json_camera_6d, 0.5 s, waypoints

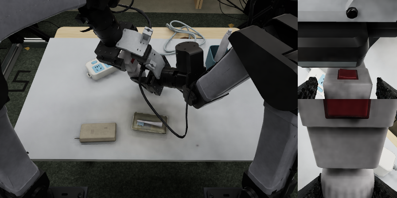R -36 -82 650, -84 -19 50, 36 -89 28, 49. L -62 -114 585, 28 40 87, -37 88 -28, 66. Camera 567, 1 -56 -83
{"right": {"position": [-0.036, -0.082, 0.650], "rotation": [-0.394, -0.422, -0.816, 0.365, -0.887, 0.283], "gripper": 0.049}, "left": {"position": [-0.062, -0.114, 0.585], "rotation": [0.885, 0.247, -0.394, -0.373, 0.883, -0.284], "gripper": 0.066}}

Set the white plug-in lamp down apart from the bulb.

{"right": {"position": [-0.035, -0.081, 0.651], "rotation": [-0.397, -0.424, -0.814, 0.364, -0.887, 0.285], "gripper": 0.005}, "left": {"position": [-0.062, -0.113, 0.587], "rotation": [0.885, 0.243, -0.396, -0.370, 0.885, -0.284], "gripper": 0.024}}
